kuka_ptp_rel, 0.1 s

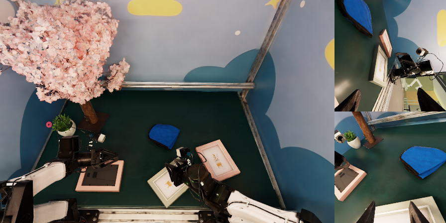R joints 54 41 10 9 11 24, 193 -96 125, 69 62 -38, 53 -79 -32, 49. L joints 3 71 21 1 77 -27, 216 153 132, 19 -96 -19, -22 -23 95, 84. Camera -130 -75 868, 64 0 -77, 1 -100 0

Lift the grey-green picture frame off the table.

R: PTP_REL {A1 2.51, A2 3.93, A3 2.77, A4 -2.98, A5 4.33, A6 5.41}
R: GRIP(48.7)
L: PTP_REL {A1 -0.32, A2 4.87, A3 -0.95, A4 10.69, A5 1.02, A6 -9.52}
L: GRIP(84.1)
